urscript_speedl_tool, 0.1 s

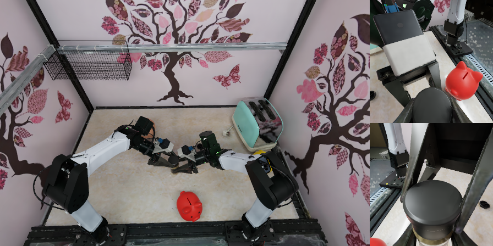R -42 728 373, -95 23 -22, -23 -1 97, 43. L -48 682 372, 86 43 -27, -30 1 -95, 43. Camera 889, 0 76 65, 100 0 0

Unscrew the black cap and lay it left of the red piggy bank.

speedl(in_tool([-0.009, 0.000, -0.001, -0.32, 0.00, 0.09]), a=5) # right
rq_move(255) # right
speedl(in_tool([-0.005, 0.002, 0.003, 0.39, 0.01, -0.14]), a=5) # left
rq_move(255) # left
